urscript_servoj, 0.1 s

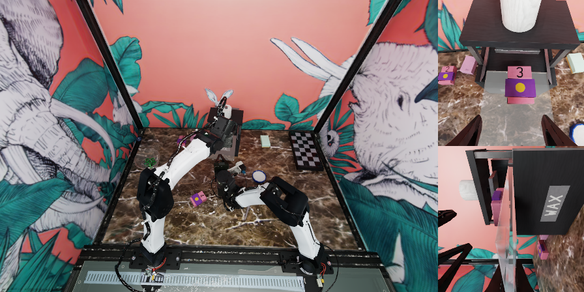R joints 55 124 65 58 47 92, 411 53 150, 99 10 -1, -1 0 -100, 8. L joints -36 111 106 -40 -23 -22, 467 53 231, 75 -6 -66, -8 -100 0, 69. Camera -115 53 863, 64 1 -77, 2 -100 1
servoj([0.9579, 2.1610, 1.1340, 1.0052, 0.8287, 1.6120]) # right
rq_move(233) # right
servoj([-0.6206, 1.9397, 1.8544, -0.6965, -0.4077, -0.3776]) # left
rq_move(71) # left

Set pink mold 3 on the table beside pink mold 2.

servoj([0.9663, 2.1647, 1.1461, 0.9958, 0.8415, 1.6047]) # right
rq_move(255) # right
servoj([-0.6239, 1.9517, 1.8597, -0.6992, -0.4166, -0.3732]) # left
rq_move(70) # left
